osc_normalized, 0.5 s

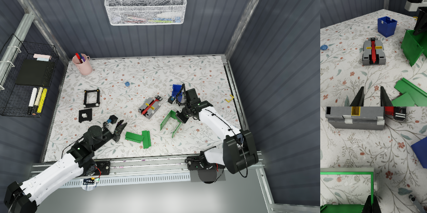R 254 -171 81, 29 38 -88, 79 -61 -1, 3. L 196 119 132, 68 -64 -35, -69 -72 -1, 22. Camera -146 -48 965, 46 -3 -89, -5 -100 0

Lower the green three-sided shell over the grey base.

[0.106, 0.066, 0.290, -0.010, 0.010, -0.005, 1.00, 0.000, 0.000, 0.000, 0.000, 0.000, 0.000, 0.54]
